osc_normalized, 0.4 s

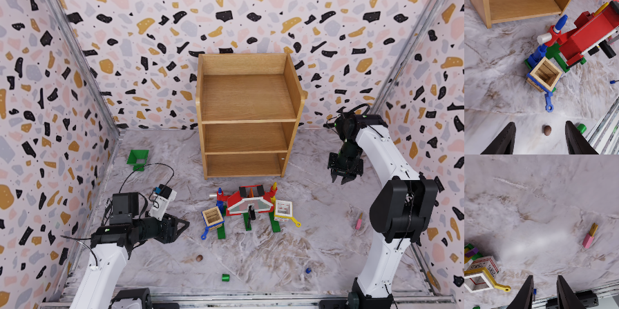R 362 -305 163, -5 -4 -100, -34 -94 6, 23. L 224 206 149, 46 -63 -63, -50 -77 40, 50. Camera -127 69 883, 64 -3 -77, -2 -100 2

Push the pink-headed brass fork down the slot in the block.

[-0.154, -0.533, -0.309, 0.101, 0.127, -0.205, 0.46, 0.054, 0.206, 0.129, -0.102, -0.241, 0.120, -0.10]
